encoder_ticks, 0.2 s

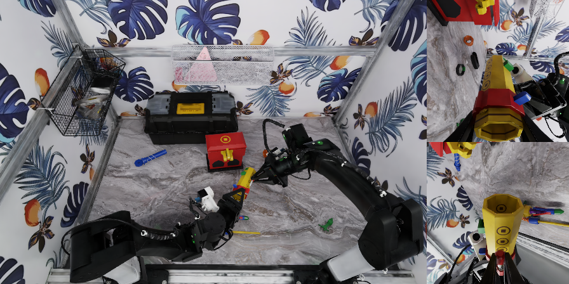R joints 19 89 74 -55 -46 51, 277 -81 212, -1 75 -66, -40 -61 -69, 10. L joints -70 85 27 50 -34 -96, 225 -28 188, 81 -57 -13, 12 -5 99, 48. Camera -122 54 900, 63 1 -78, 1 -100 0
2265,3060,2895,1419,1529,2624,10,1256,3015,2354,2612,1662,953,48

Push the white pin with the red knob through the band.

2270,3055,2883,1430,1526,2624,0,1256,3015,2354,2612,1662,953,38
